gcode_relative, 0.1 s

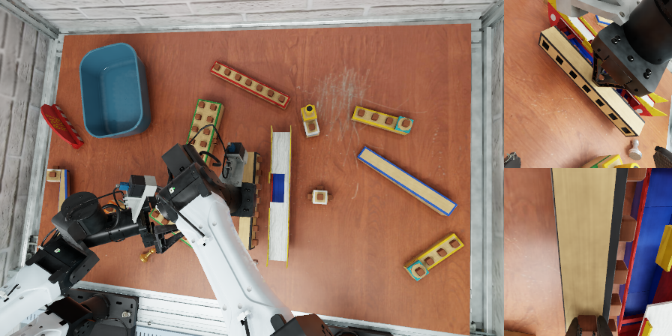R 299 -61 71, -3 -18 -98, 2 -98 18, 13. L 268 67 116, 30 -84 -46, -65 -53 54, 93. Camera 318 -181 696, 9 17 -98, 7 -98 -17

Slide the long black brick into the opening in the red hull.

T1 G91 G1 X1.1 Y-0.4 Z-1.3 A0.0 B0.0 C0.0 S0.0
T2 G91 G1 X0.3 Y-0.4 Z-0.1 A0.1 B-0.1 C-0.1 S93.3
